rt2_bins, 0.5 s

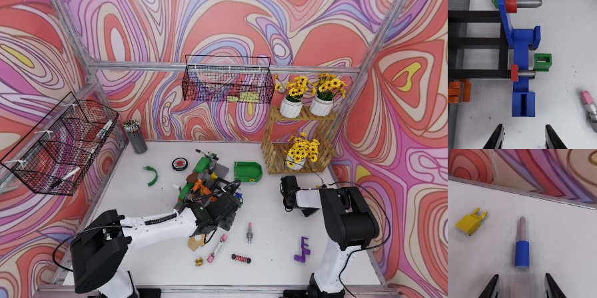R 350 -414 29, 25 -83 -50, -96 -29 -1, 40. L 270 -8 89, 54 -28 -79, -47 -88 -1, 36. Camera -90 15 818, 70 -1 -72, 0 -100 2

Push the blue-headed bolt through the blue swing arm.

0 134 116 120 129 128 128 146 127 129 127 129 128 128 151
